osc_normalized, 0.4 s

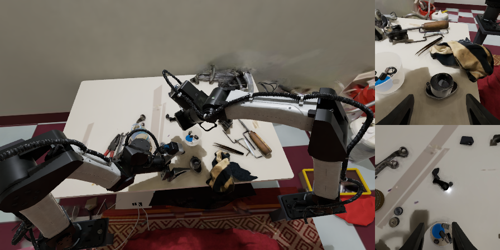R 336 9 121, 51 29 -81, 50 -87 1, 34. L 187 23 60, 13 -93 -35, -99 -15 4, 68. Camera -77 43 691, 55 -7 -83, -12 -99 0

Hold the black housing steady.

[0.002, 0.002, 0.016, 0.010, -0.008, -0.003, 0.26, -0.002, -0.013, -0.018, 0.005, 0.002, -0.001, -0.43]
